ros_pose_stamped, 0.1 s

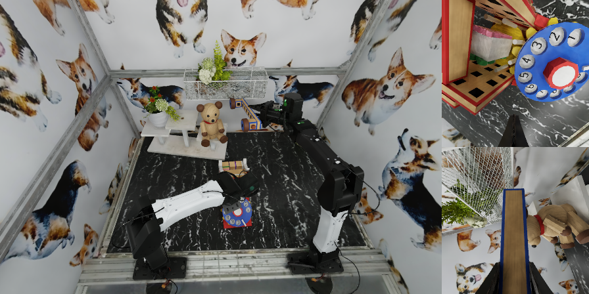R 527 -78 368, 61 77 -18, -26 -2 -97, 31. L 215 39 159, 39 3 -92, -85 -37 -37, 0. Camera -130 71 884, 65 -2 -76, -3 -100 0
right_pose: {position: {x: 0.5269, y: -0.0784, z: 0.3678}, orientation: {x: -0.698, y: 0.319, z: -0.152, w: 0.623}}
right_gripper: {position: 0.0310}
left_pose: {position: {x: 0.2155, y: 0.0392, z: 0.1591}, orientation: {x: -0.812, y: 0.549, z: -0.155, w: 0.125}}
left_gripper: {position: 0.0000}

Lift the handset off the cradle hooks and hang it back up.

right_pose: {position: {x: 0.5243, y: -0.0594, z: 0.3671}, orientation: {x: -0.696, y: 0.327, z: -0.154, w: 0.620}}
right_gripper: {position: 0.0000}
left_pose: {position: {x: 0.2156, y: 0.0393, z: 0.1593}, orientation: {x: -0.812, y: 0.549, z: -0.156, w: 0.125}}
left_gripper: {position: 0.0003}
